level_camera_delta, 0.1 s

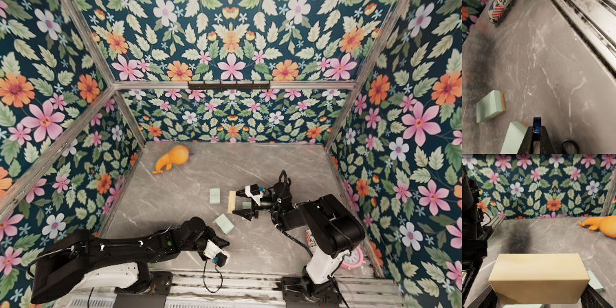R 0 698 363, -100 5 7, 7 2 100, 76. L -49 780 233, 76 63 15, -36 60 -71, 7. Camera 853, -2 74 67, 100 3 0

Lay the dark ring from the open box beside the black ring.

R501500502500500500498 L496519500515494511494
